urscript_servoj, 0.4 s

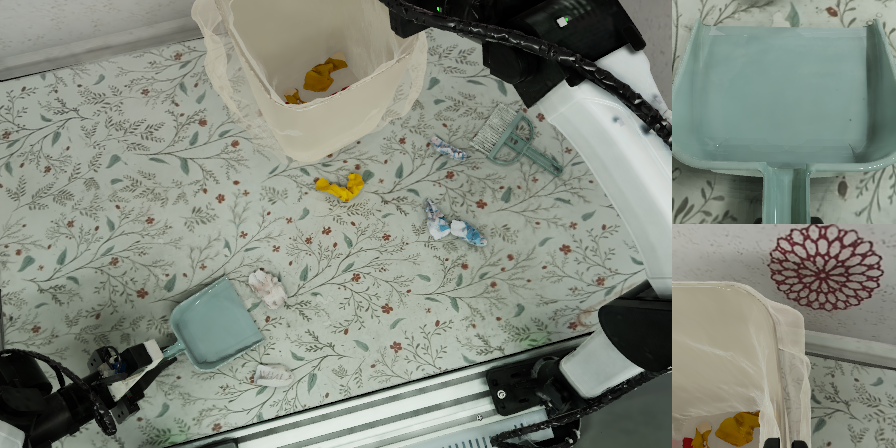R joints 14 113 117 -39 -1 4, 541 -154 314, 81 23 -54, 24 -97 -6, 2. L joints 34 86 31 -51 45 109, 184 285 38, 24 -69 -68, -94 -34 1, 16. Camera 180 12 741, 20 -6 -98, -24 -97 1
servoj([0.2466, 1.9727, 2.0381, -0.6772, -0.0231, 0.0704]) # right
rq_move(249) # right
servoj([0.5926, 1.4944, 0.5463, -0.8863, 0.7901, 1.9024]) # left
rq_move(210) # left

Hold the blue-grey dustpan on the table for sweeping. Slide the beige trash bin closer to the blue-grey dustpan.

servoj([0.4184, 2.1495, 2.2555, -0.7681, 0.1980, 0.2259]) # right
rq_move(255) # right
rq_move(255) # left
